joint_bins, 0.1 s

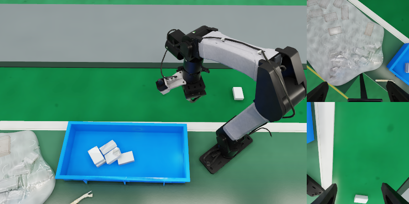R joints 1 79 59 -71 4 -65, 219 -315 101, -2 -6 -100, 91 -42 1, 71. L joints 12 77 98 -85 6 10, 275 354 295, 44 0 -90, 1 -100 0, 92. Camera -88 72 800, 42 -32 -85, -60 -80 0

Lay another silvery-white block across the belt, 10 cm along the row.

150 133 136 130 127 143 213 128 128 128 128 128 128 255
